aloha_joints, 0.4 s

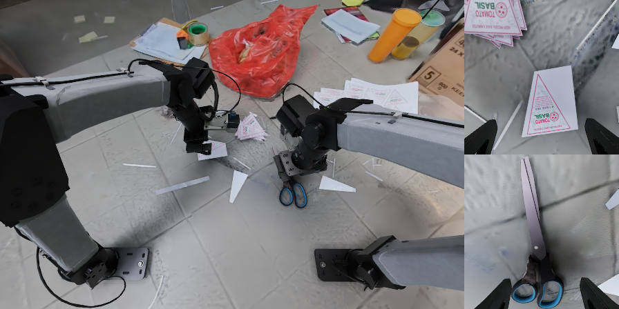R joints 30 95 57 -54 0 16, 231 -173 42, -2 0 -100, 25 -97 0, 70. L joints -30 116 85 -52 12 58, 334 73 48, 1 -24 -97, -100 -1 0, 92. Camera 51 -6 552, 42 1 -91, 0 -100 -1
[-0.532, 2.030, 1.489, -0.901, 0.206, 1.011, 1.00, 0.529, 1.652, 0.998, -0.934, -0.004, 0.281, 0.76]

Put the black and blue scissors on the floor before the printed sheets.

[-0.540, 2.044, 1.483, -0.893, 0.224, 1.019, 1.00, 0.529, 1.652, 0.998, -0.934, -0.004, 0.281, 0.76]
